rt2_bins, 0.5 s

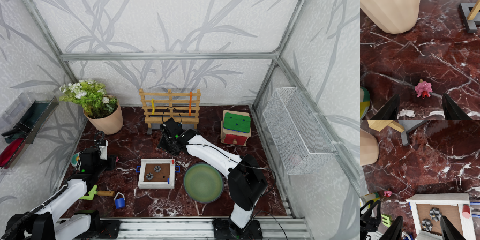R 322 16 163, 35 44 -83, -19 -83 -52, 47. L 307 305 87, 75 0 -66, 0 -100 -1, 56. Camera -111 -71 898, 63 1 -78, 0 -100 -1

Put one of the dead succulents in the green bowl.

0 106 152 107 87 157 155 124 128 128 128 128 128 128 100
